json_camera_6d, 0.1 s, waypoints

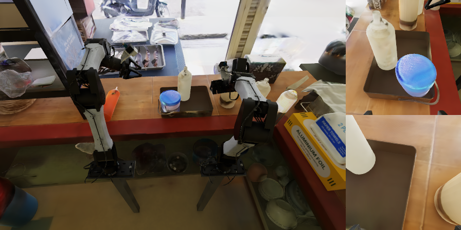R 242 -146 921, -21 -5 98, 97 -17 20, 84. L -167 -215 860, 87 19 45, 17 75 -64, 57. Camera 796, 1 -65 -76
{"right": {"position": [0.242, -0.146, 0.921], "rotation": [-0.155, -0.985, -0.079, 0.965, -0.168, 0.200], "gripper": 0.084}, "left": {"position": [-0.167, -0.215, 0.860], "rotation": [0.465, -0.630, -0.622, 0.167, 0.752, -0.637], "gripper": 0.057}}

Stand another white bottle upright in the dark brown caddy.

{"right": {"position": [0.295, -0.175, 0.903], "rotation": [0.046, -0.980, -0.193, 0.998, 0.051, -0.021], "gripper": 0.084}, "left": {"position": [-0.171, -0.214, 0.862], "rotation": [0.482, -0.627, -0.612, 0.164, 0.751, -0.640], "gripper": 0.057}}
